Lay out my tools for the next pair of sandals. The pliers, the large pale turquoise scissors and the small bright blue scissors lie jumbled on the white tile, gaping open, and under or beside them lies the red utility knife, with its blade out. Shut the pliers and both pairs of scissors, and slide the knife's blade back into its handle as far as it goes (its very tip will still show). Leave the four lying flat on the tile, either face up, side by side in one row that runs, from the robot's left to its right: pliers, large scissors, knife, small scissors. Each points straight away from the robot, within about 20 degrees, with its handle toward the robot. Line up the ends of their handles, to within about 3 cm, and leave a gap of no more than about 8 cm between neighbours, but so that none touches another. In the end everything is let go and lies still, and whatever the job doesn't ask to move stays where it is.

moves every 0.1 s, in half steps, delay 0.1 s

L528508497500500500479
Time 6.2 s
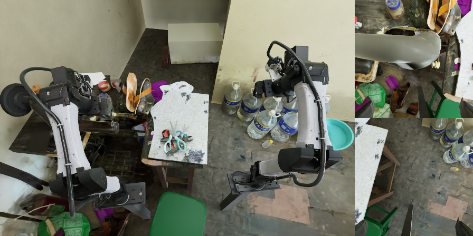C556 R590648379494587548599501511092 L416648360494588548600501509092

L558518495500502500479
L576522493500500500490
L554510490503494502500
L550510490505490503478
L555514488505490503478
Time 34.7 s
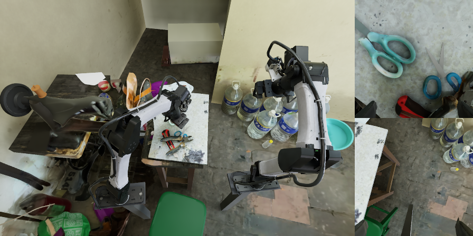C556 R590648379494587548599501511092 L497707381509597520574507434086

L514500423495548492500
L513498437498540492500
L508492458499528490500
L507490464499524490500
L506488466501520491500
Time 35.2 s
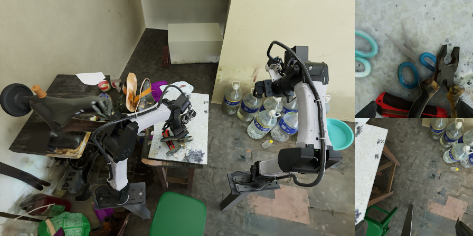C556 R590648379494587548599501511092 L499710370514598514555504417086

L507490464501520491500
L507488467501518491500
L505488470499516490500
L504488472498514492500
L504488472499514490500
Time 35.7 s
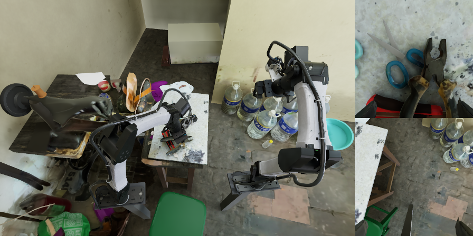C556 R590648379494587548599501511092 L499712365515598512547504412086

L505488470499514490500
L505486474501510491500
L505482482501508491500
L503482488501504491500
L502482489500504493500
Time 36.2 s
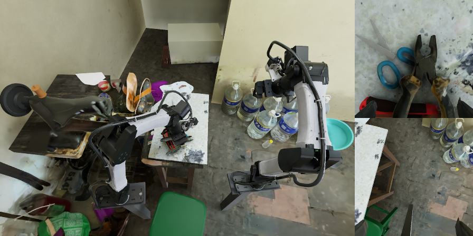C556 R590648379494587548599501511092 L500713363517598511542503409086

L502482489500502493500
L502482489500502493500
L502486489500502493500
L500492493
L501498496
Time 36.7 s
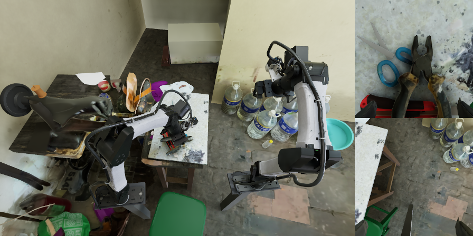C556 R590648379494587548599501511092 L500711362520597511541502409086

hold
hold
hold
L497516493
L494528487497498501500
L494530484
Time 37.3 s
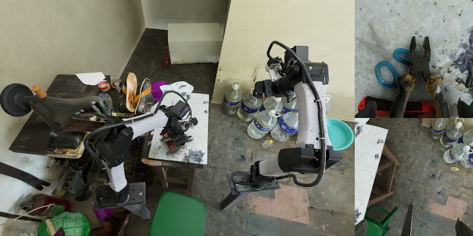C556 R590648379494587548599501511092 L500712361521597511540502409086

L499528487
L502526494
L500526493
L499526494
L499528494
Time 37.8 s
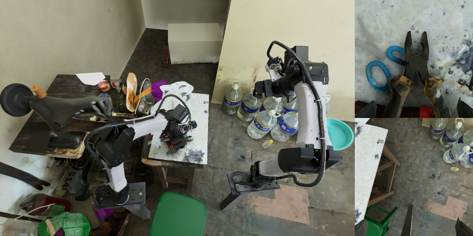C556 R590648379494587548599501511092 L499716360521597511540502408086

L501528496
L502530497495496504500
L503532499495496504500
L502532497494496506500
L499532494493496507500
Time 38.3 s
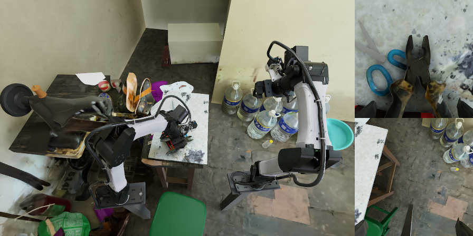C556 R590648379494587548599501511092 L500717361523596513540503408086

L497528493494496506500
L496526495494496506500
L496526495494496506500
L496526495494496506500
L498522496494498506500
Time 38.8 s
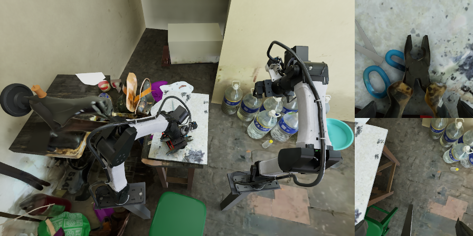C556 R590648379494587548599501511092 L500718360522597512541502409086

L498512499
hold
hold
L501496503
L501496503
L501496503
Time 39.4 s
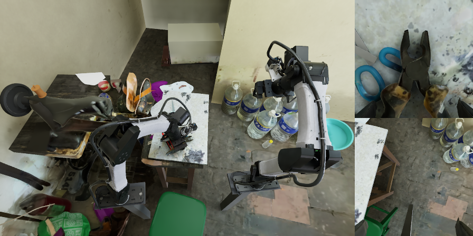C556 R590648379494587548599501511092 L500721359520598509541500409086

L502496504
L504496505
L504496505
L502496504
hold
hold
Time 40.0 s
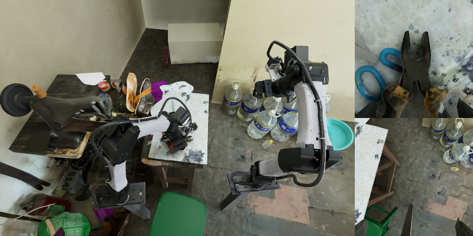C556 R590648379494587548599501511092 L500721360520597509541500409086

hold
L500500500501500498460
L500500500501500498460
L498500499500500500460
L496502499499498502460
L496502499500498500460
